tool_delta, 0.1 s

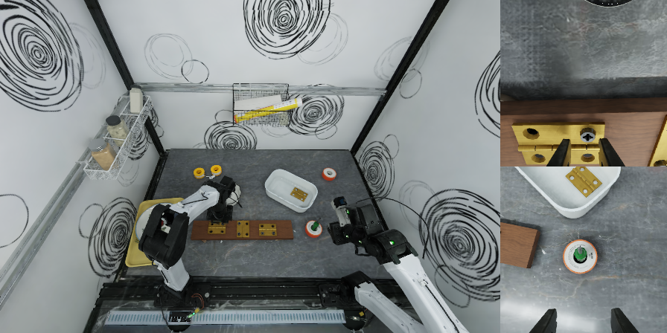R 323 714 314, -13 83 55, 97 0 22, 45. L -107 845 390, 0 100 -2, 100 0 0, 24. Camera 900, 2 77 64, 100 -2 0

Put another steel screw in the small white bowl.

R511501496500505500501 L501501511499500500501
